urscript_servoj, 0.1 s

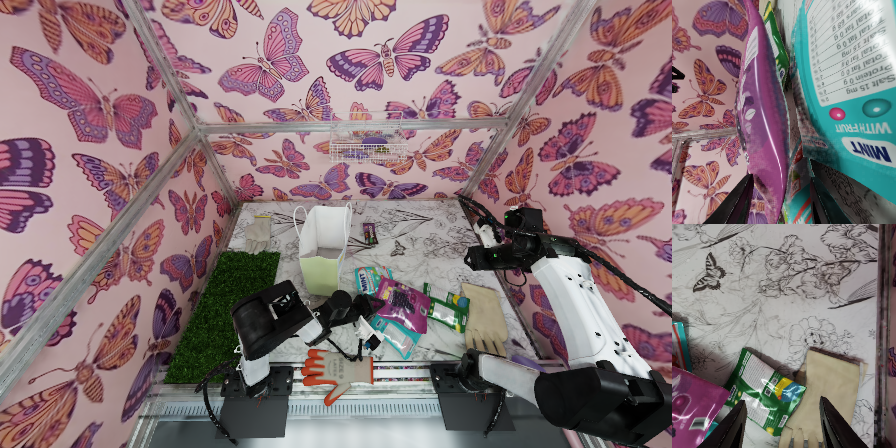R joints -12 72 71 -65 -5 -11, 276 -352 212, 41 -1 -91, 0 -100 1, 51. L joints -56 109 26 63 16 94, 193 -67 63, 29 -90 -32, -14 29 -95, 41. Camera -52 71 797, 63 0 -77, -1 -100 -1
servoj([-0.2054, 1.2516, 1.2317, -1.1349, -0.0799, -0.2003]) # right
rq_move(117) # right
servoj([-0.9845, 1.8950, 0.4508, 1.0950, 0.2776, 1.6337]) # left
rq_move(143) # left

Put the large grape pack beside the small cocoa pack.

rq_move(119) # right
servoj([-0.9860, 1.9035, 0.4623, 1.0975, 0.2803, 1.6214]) # left
rq_move(172) # left
